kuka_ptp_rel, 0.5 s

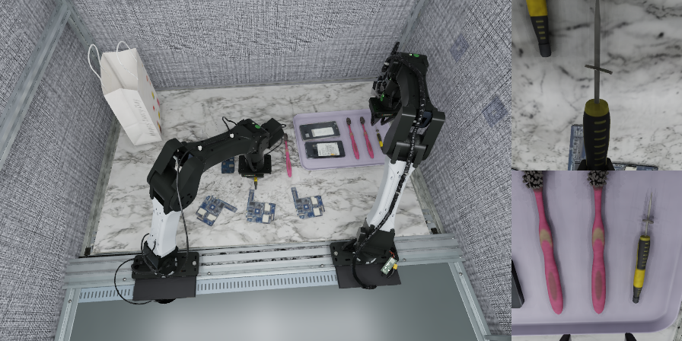R joints -16 131 126 -85 0 -16, 424 -430 120, -2 0 -100, -2 -100 0, 31. L joints -47 118 91 -63 0 -44, 263 13 69, 1 -1 -100, -7 -100 1, 9. Camera -169 23 902, 48 -1 -88, -6 -100 -2

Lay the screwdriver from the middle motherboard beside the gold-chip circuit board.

R: GRIP(31.4)
L: PTP_REL {A1 6.03, A2 16.44, A3 20.07, A4 -0.23, A5 0.19, A6 1.84}
L: GRIP(0.0)
